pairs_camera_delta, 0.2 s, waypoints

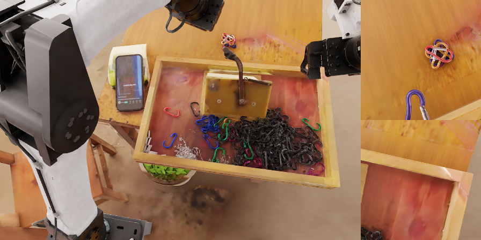R 305 -114 481, 4 -2 100, 99 -10 -4, 91. L 62 -242 559, 35 -10 93, 85 46 -27, 21. Camera 558, -8 -40 -91

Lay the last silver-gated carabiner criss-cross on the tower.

R: position x=+0 y=+0 z=+0 grip=+1 | L: position x=+35 y=-17 z=+23 rotation rx=+1.9 ry=+9.0 rz=+19.5 grip=-1
